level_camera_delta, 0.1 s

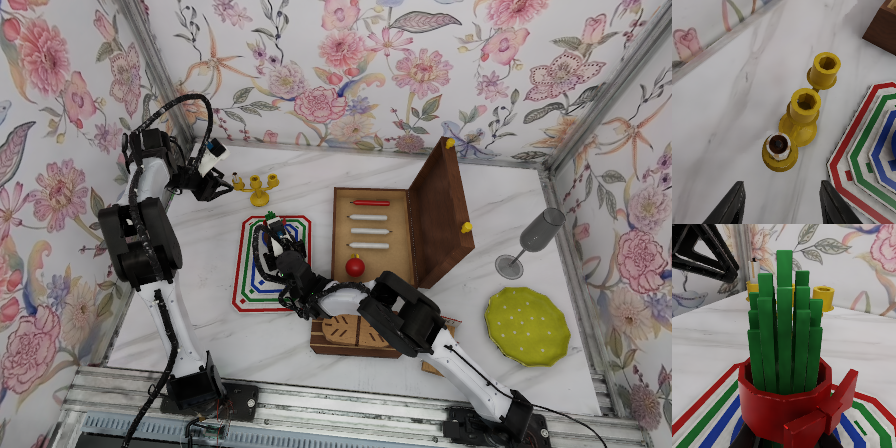R -145 841 517, -41 13 90, 91 -2 41, 25. L -284 784 637, 60 67 44, 60 -1 -80, 50. Camera 899, 1 84 54, 100 -2 0

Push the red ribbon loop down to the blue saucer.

R504501505501505503494 L500498501501500500499
